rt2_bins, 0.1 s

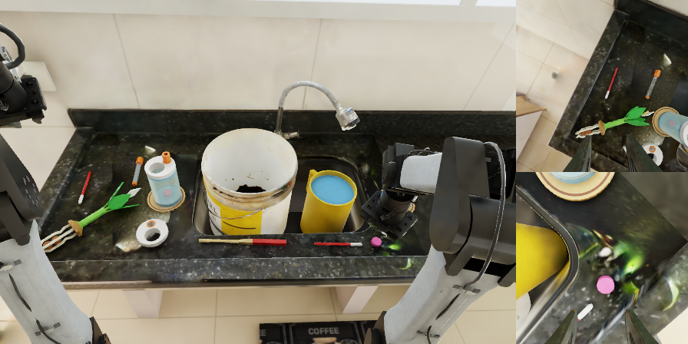R 307 -335 71, 19 -18 -97, -77 -64 -3, 46. L 423 433 301, 44 21 -88, 43 -90 0, 34. Camera -120 6 702, 70 -6 -71, -4 -100 4

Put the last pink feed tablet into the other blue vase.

0 128 128 129 127 128 128 129 128 128 128 128 128 128 161
